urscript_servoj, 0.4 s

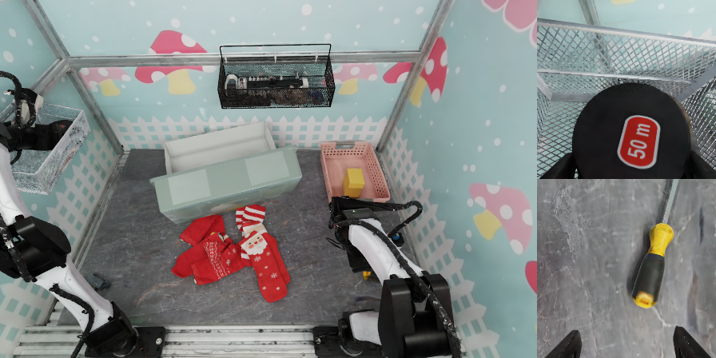R joints 6 75 47 -62 30 93, 203 -368 105, 3 -50 -86, -100 -4 -2, 65. L joints 33 113 134 -64 25 26, 454 519 360, 78 1 -63, -3 -100 -6, 76. Camera -120 -78 881, 62 0 -78, 0 -100 0
servoj([0.0978, 1.3176, 0.8163, -1.0770, 0.5319, 1.6306]) # right
rq_move(79) # right
servoj([0.5746, 1.9717, 2.3442, -1.1248, 0.4441, 0.4615]) # left
rq_move(49) # left

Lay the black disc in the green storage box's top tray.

servoj([0.1148, 1.3184, 0.8017, -1.1428, 0.5736, 1.7466]) # right
rq_move(80) # right
servoj([0.5751, 1.9854, 2.3432, -1.1101, 0.4236, 0.4593]) # left
rq_move(53) # left
